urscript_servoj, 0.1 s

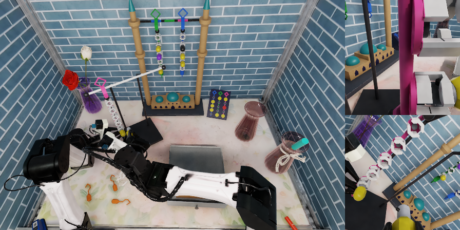R joints 71 104 81 10 50 -33, 288 135 298, 93 34 -16, 35 -64 68, 21. L joints 12 118 44 74 73 -1, 416 226 143, 48 -88 0, -88 -48 2, 20. Camera -89 -39 847, 65 3 -76, 1 -100 -3
servoj([1.2410, 1.8211, 1.4050, 0.1706, 0.8753, -0.5800]) # right
rq_move(196) # right
servoj([0.2068, 2.0618, 0.7617, 1.2985, 1.2757, -0.0176]) # left
rq_move(201) # left

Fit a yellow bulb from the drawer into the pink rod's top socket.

servoj([1.1976, 1.8134, 1.4543, 0.3241, 0.7326, -0.7811]) # right
rq_move(226) # right
rq_move(232) # left
